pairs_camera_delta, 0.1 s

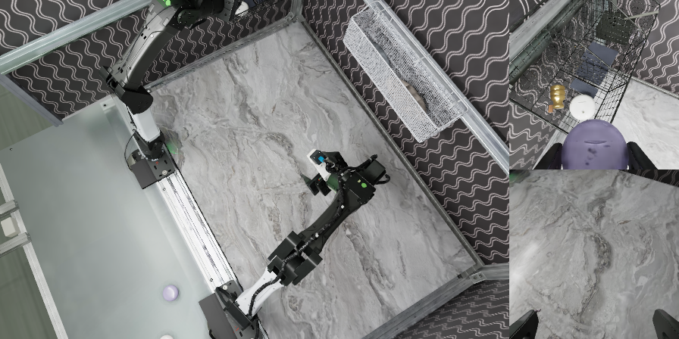R 181 -12 1121, -51 -44 74, 71 -70 7, 89. L -66 -468 1007, 42 -48 77, 85 50 -16, 49. Camera 1238, 0 -30 -95

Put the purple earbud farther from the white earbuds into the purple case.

R: position x=+0 y=+0 z=+0 grip=+1 | L: position x=-1 y=-3 z=-17 rotation rx=+2.6 ry=+1.5 rz=+0.1 grip=-43
